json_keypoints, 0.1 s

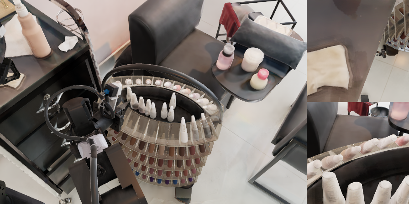R 399 5 814, 92 -21 -31, -22 -98 1, 25. L 278 281 997, 45 1 -89, 2 -100 0, 92. Camera 6 -242 1522, 51 19 -84, 35 -94 0
{"right": {"points": [287.6, 30.7, 852.2, 403.5, 27.1, 814.2, 393.6, -16.8, 814.7]}, "left": {"points": [223.4, 279.1, 1103.4, 279.0, 224.7, 996.3, 276.6, 336.4, 996.7]}}

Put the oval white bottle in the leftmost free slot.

{"right": {"points": [290.5, 30.4, 846.2, 407.5, 24.9, 812.0, 397.5, -17.8, 812.8]}, "left": {"points": [223.4, 279.1, 1103.5, 279.0, 224.7, 996.4, 276.7, 336.4, 996.8]}}
